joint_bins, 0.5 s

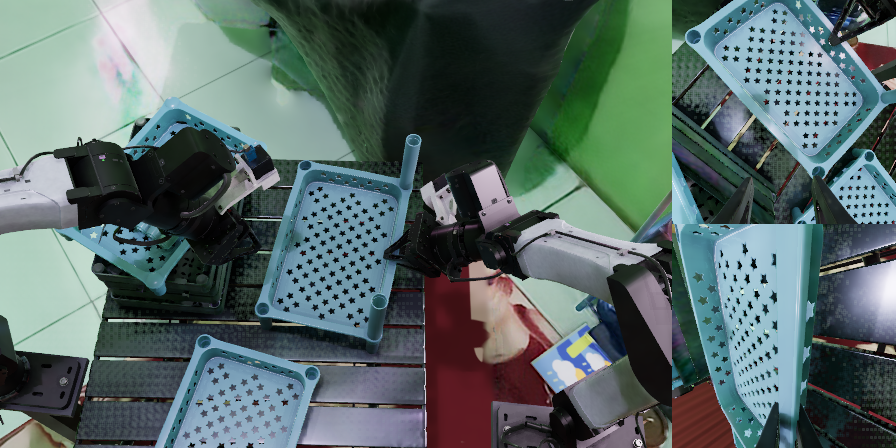R joints 34 87 38 -7 -33 51, 227 -136 66, 10 72 -69, -8 -69 -72, 11. L joints -59 86 69 -42 3 -13, 187 70 165, 23 -47 -85, -75 -64 16, 44. Camera -220 -93 988, 47 5 -88, 11 -99 0

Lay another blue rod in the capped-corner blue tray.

128 128 128 128 128 128 0 103 127 89 204 120 132 133
